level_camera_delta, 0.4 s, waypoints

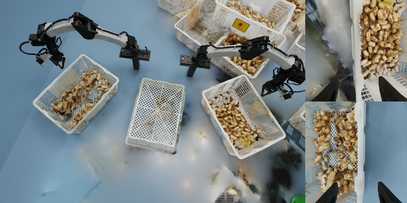R -594 1074 635, 2 87 -49, -77 33 55, 61. L 744 1076 447, -17 91 -38, -88 -31 -37, 62. Camera 1291, 2 94 34, 100 -2 0

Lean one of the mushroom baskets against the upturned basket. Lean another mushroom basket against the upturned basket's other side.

R506593455496502493499 L472591468499497508499
